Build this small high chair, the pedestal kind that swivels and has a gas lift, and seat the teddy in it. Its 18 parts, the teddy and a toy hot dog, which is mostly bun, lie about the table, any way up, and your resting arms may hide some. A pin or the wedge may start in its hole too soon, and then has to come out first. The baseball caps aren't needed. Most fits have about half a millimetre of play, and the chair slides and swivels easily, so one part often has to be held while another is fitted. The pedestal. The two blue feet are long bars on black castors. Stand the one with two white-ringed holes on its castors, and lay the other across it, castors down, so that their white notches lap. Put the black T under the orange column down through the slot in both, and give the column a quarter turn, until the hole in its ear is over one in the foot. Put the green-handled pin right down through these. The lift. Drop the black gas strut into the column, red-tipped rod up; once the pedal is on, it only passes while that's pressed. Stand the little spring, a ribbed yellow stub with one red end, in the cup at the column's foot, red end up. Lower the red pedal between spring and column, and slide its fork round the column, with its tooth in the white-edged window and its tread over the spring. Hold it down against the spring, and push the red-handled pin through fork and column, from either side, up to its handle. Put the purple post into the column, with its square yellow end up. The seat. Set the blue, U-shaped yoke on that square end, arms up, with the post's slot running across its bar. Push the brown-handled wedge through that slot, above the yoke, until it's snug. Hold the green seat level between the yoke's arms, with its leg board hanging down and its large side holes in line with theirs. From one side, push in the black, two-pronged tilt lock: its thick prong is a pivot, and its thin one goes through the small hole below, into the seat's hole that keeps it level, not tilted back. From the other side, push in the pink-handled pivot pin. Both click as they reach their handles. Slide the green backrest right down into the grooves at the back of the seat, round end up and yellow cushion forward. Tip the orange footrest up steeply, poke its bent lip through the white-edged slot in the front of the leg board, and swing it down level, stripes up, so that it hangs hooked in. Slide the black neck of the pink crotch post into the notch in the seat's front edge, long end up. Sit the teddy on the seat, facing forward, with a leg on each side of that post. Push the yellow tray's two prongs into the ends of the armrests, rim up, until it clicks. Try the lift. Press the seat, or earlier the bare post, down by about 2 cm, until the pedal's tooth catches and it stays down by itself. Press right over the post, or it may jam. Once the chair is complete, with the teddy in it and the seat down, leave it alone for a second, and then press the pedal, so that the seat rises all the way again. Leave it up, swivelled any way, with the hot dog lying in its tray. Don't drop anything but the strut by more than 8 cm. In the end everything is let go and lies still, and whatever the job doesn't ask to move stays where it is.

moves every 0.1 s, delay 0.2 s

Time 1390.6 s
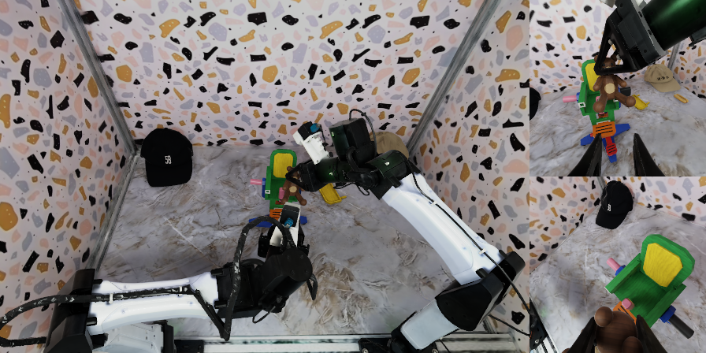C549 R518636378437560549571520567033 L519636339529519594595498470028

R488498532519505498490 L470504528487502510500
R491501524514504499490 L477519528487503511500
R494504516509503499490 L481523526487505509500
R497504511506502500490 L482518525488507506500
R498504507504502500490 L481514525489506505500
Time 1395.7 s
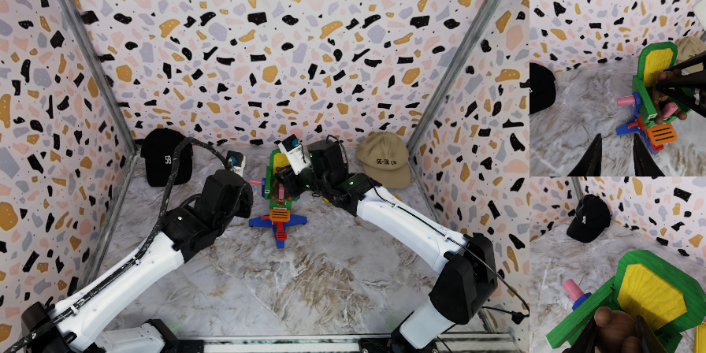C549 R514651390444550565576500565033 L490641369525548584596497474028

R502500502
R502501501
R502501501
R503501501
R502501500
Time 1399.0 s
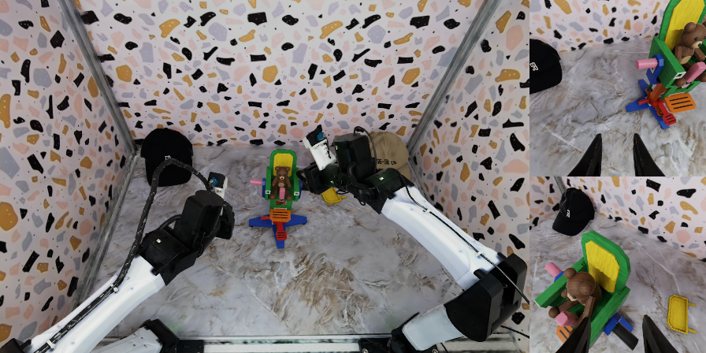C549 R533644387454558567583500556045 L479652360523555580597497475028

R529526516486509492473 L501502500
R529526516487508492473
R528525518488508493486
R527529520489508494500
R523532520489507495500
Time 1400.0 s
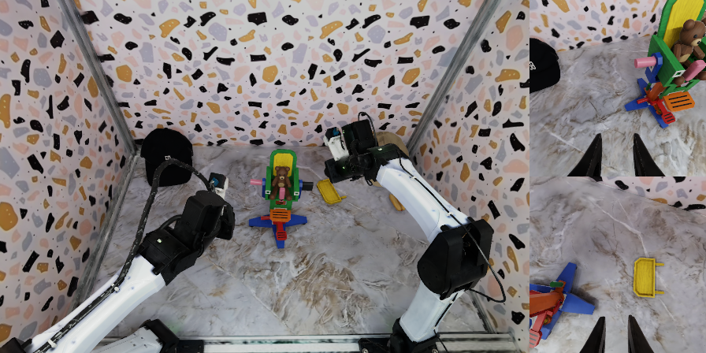C549 R555667402478581554593501536019 L479653360523556580597497474028

R507539523497503499500
R506539523498503499500
R505544520498503499500
R503547517498502499500
R502546514
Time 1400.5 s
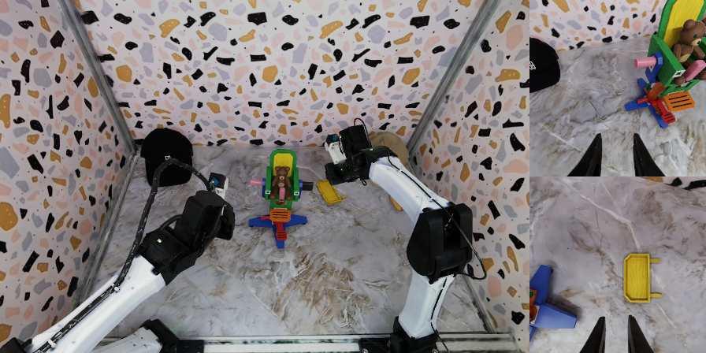C549 R559681410483584551595500531019 L479653360523556580597497474028

R501535512
R501529510500501500500
R500525508
R499525506
R500526503
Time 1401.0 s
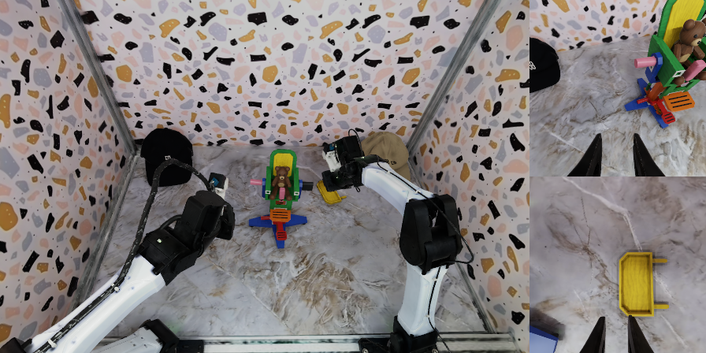C549 R560692413484585550595500530019 L479653360523556580597497474028

R500524503
R500521502498500500500
R500520502
R500520502
R500521501
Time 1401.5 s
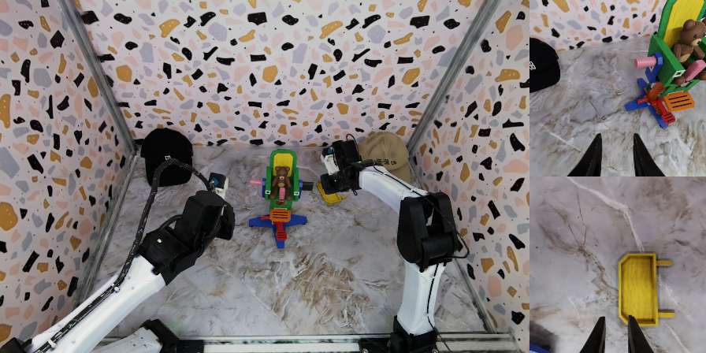C549 R560697414484585550595500530019 L479653360523556580597497474028

R500520500
R501517499
R501514499
R501513499
R500513499
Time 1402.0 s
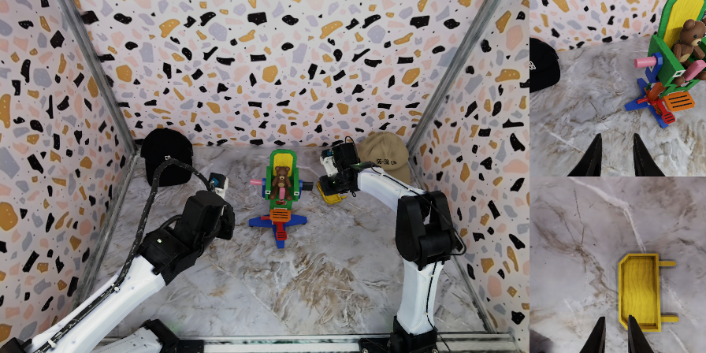C549 R559699414484585550595500530019 L479653360523556580597497474028

R501513499
R500512499
R500508499
R500503499
hold
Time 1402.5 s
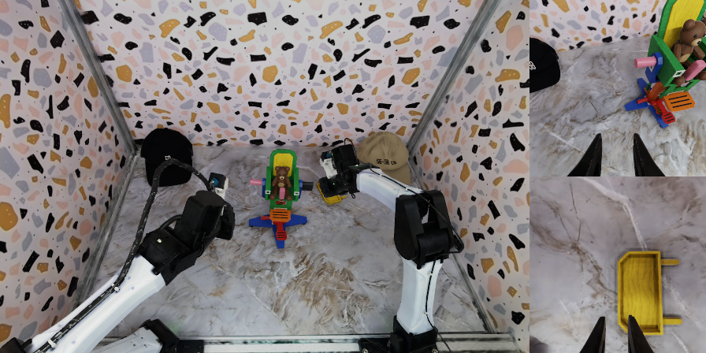C549 R560703414485586548595500530019 L479653360523556580597497474028

hold
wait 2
R499506505
R499513509
R499514510
R498514511
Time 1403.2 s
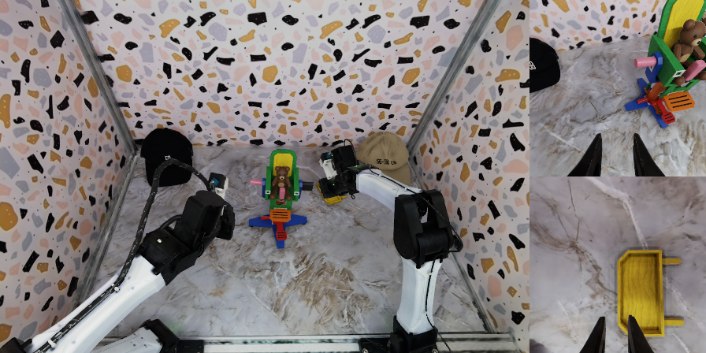C549 R560704414485586548595500530019 L479653360523556580597497474028

R497509512501501501500
R497504514503501501500
R496502514503501501500
R497499513503500501500
R496498513503500501500
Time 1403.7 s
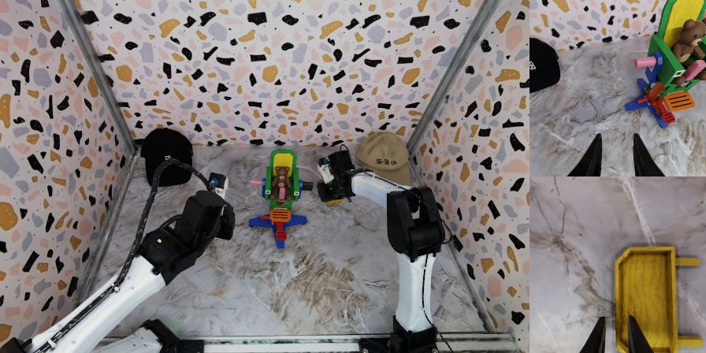C549 R560712415485588546596500530019 L479653360523556580597497474028

R496499513503500501500
R497500512
R497501512
R497498510
R497498509
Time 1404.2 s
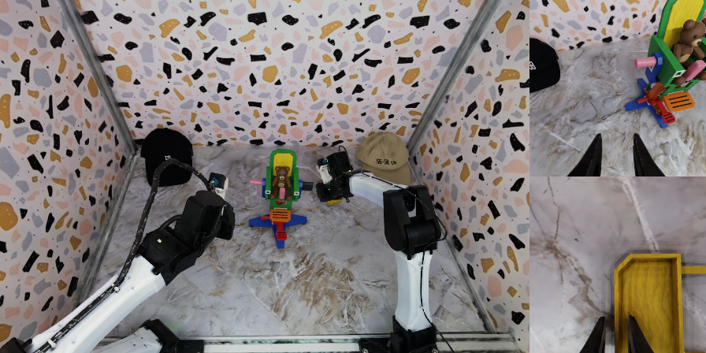C549 R559714417485587547595500530019 L479653360523556580597497474028

R498498507
R498498506
R498498506
R498498506
R498498504
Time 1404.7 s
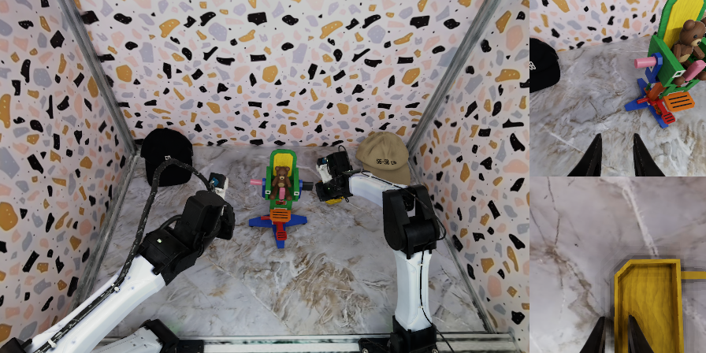C549 R559714419485587548595500530019 L479653360523556580597497474028

R499498502
R499498501
hold
hold
hold
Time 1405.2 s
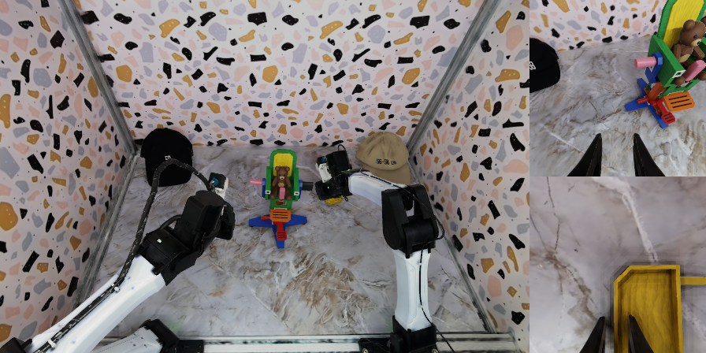C549 R559714420485586548595500530019 L479653360523556580597497474028

hold
hold
R500500499499500500481
R500500499499500500481
R500500499499500500495
R500501498
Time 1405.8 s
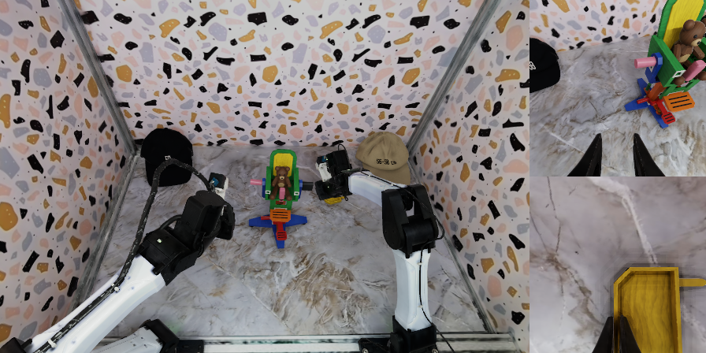C549 R559713420485586549596500530003 L479653360523556580597497474028

R500501499
R500501499
hold
hold
hold
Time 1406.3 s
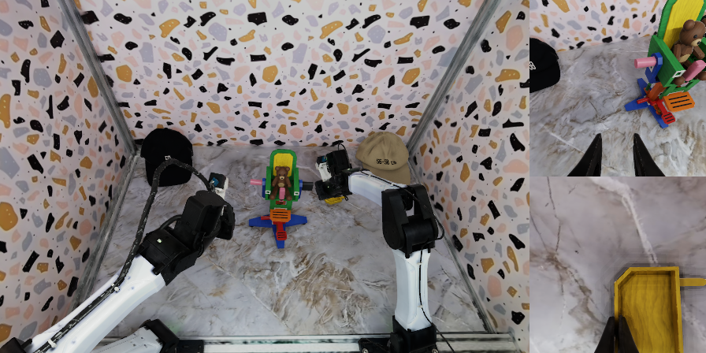C549 R559714420485586548596500530003 L479653360523556580597497474028

hold
R500488499 L504498505499506506515
R500477498 L507496511497512512515
R496463497499498500498 L508496513496515514508
R492451497501496500498 L508495512497517513500
R490442497502495500498 L507499507497518512500
R489438491502493501498 L508501506496519511500
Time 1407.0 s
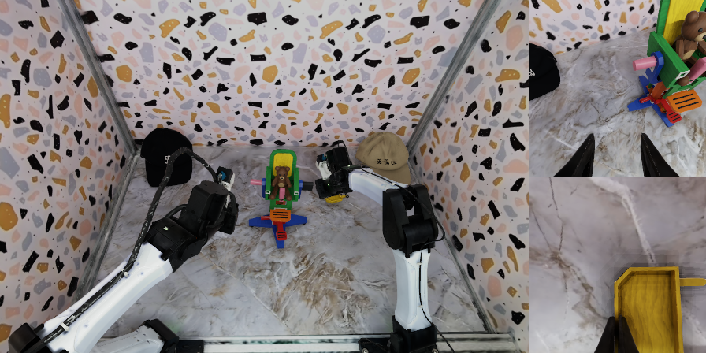C549 R559709420485588546596500530003 L481653364523561576594506466042

R486436486503491501498 L509503507496519511500
R484436481503489501498 L509503506496519510500
R483439477503488500498 L509504506496520509500
R483441475503487500498 L509504506496520508500
R484443473503487500498 L509504506496520507500
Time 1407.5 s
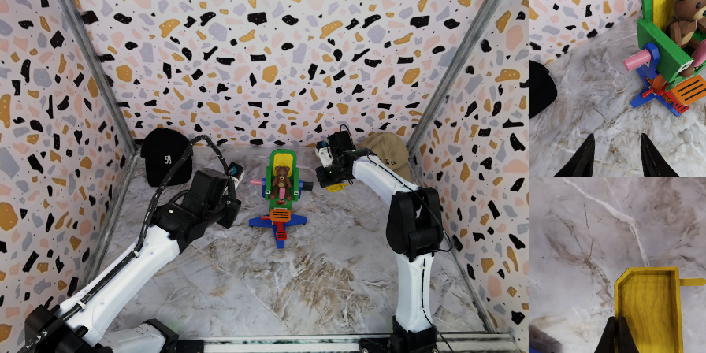C549 R555692418482587546593500536002 L482657369528568568585516450042

R485444471504487501498 L509505505496521507500
R485444469504487501498 L509504505496521506500
R485444468504486501498 L509504505496522505500
R484445467505486501498 L510504504496522503500
R485447464505486501498 L510505503496522502500
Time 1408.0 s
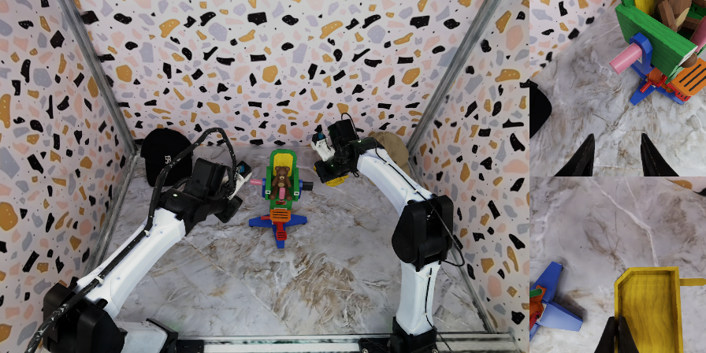C549 R549676410477587544588499548002 L484660373534574558571520433042

R486450462504486501498 L510505502496522502500
R487450461504485502498 L510505502496523500500
R487451460505485502498 L509504501496523499500
R488454458505485502498 L509504500496523498500
R487455455505484501498 L510503499496523496500
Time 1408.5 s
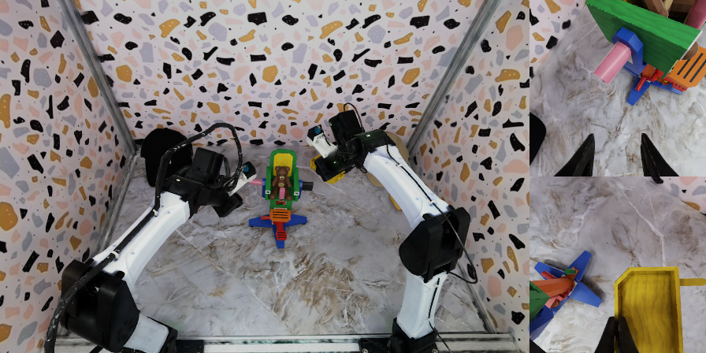C549 R544662399470585543580498560003 L485665377543578547555519418042

R487456455505484502498 L511503499496523495500
R489457455505484502498 L510502499496523494500
R490460453505484502498 L510501498496522492500
R491461452505484502498 L510500497497522491500
R491463451505483502498 L510499496497522489500
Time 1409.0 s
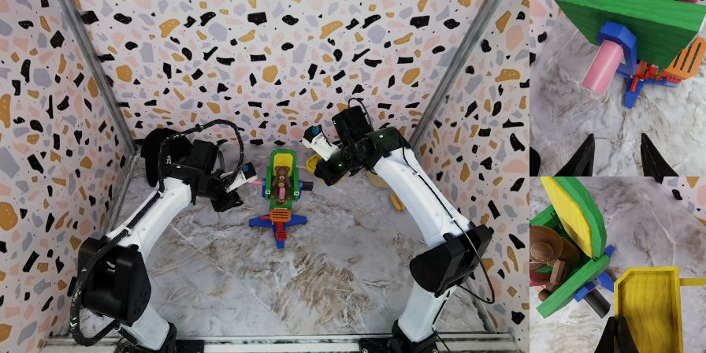C549 R538648383462584540568496573002 L486669380554578532534514407042

R491464450505483502498 L510498496497521488500
R492466449505482502498 L510496495497520486500
R493468448505482502498 L510495495497519485500
R493470447505482503498 L510493495497518483500
R493472447505481503498 L510491495497517482500
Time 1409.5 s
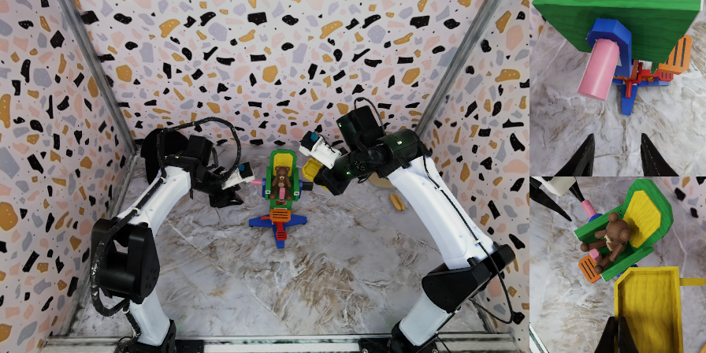C549 R535639369455582535555494584002 L487671382566573519518510402042

R493474447505481503498 L509490495497516481500
R492478447504480503498 L509488495497515479500
R490481447504479503498 L509486496497514477500
R491484453504481503498 L508485495496512478500
R484492458503480502498 L508482496496511476500
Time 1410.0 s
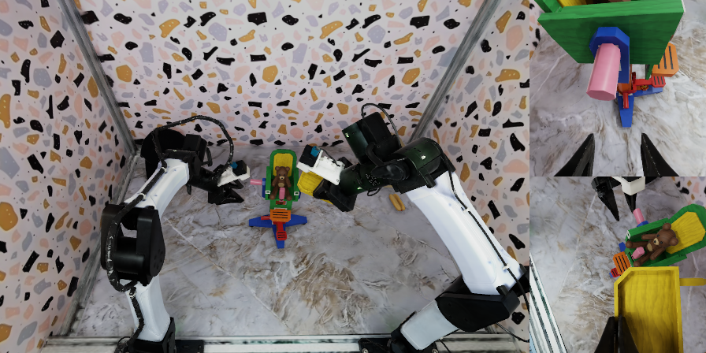C549 R530631349446580527533490594002 L488671385580559506503507400042

R477501461502478501498 L508479498495510474500
R480505470500482501498 L507480497495508477500
R478515484499486500498 L510483496494506478500
R476521497498489500498 L513485494494505479500
R470528504498490499498 L515486496493505479500
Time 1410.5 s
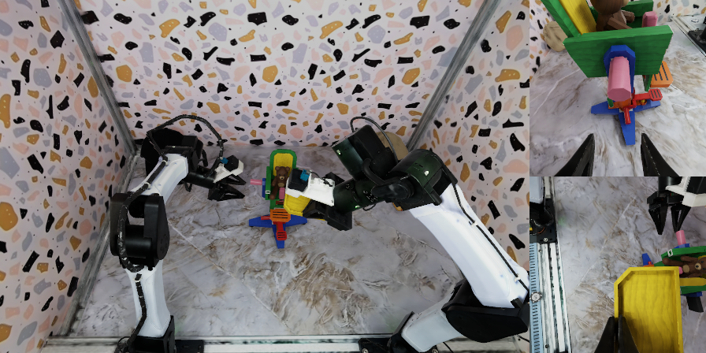C549 R522632338442580517514490598003 L489669387590544499496506400042

R471533511497491498498 L512490496493504483500
R476534514497493499498 L507492496494503487500
R482530516497495499498 L505489496496502491500
R486522511498495501498 L504488495497502492500
R491517511499496501498 L504489495497501493500
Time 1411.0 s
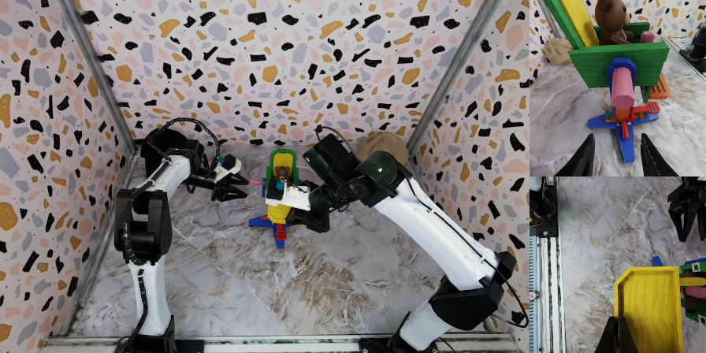C549 R514646343447585508507495600002 L492669387594533496495502400042

R496515509499497501498 L504490495497501493500
R498514508498498501498 L503491496497501494500
R499514506498498501498 L502494496497501495500
R499512504498498501498 L501496497497501497500
R499511503498498501498 L501499498
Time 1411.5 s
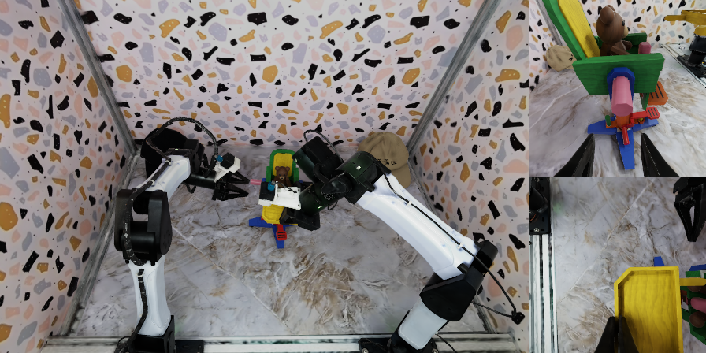C549 R513652347448585506507497600002 L492666387596528495494502400042

R498510503498497501498
R499510502498497500498
R499511502497498500498
R499508500498498501498
R500505499498498501498
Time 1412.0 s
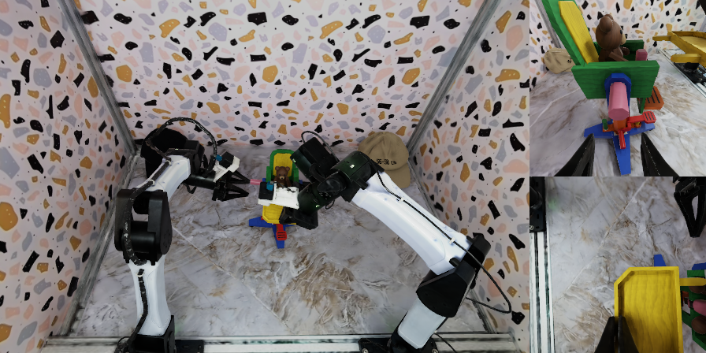C549 R513655349450586505507498600003 L492666386596526494494499400042

R500503498499498502498
R499503498499497502498
R499503497499497502498
R499502497499497502498
R500501497
R500499498
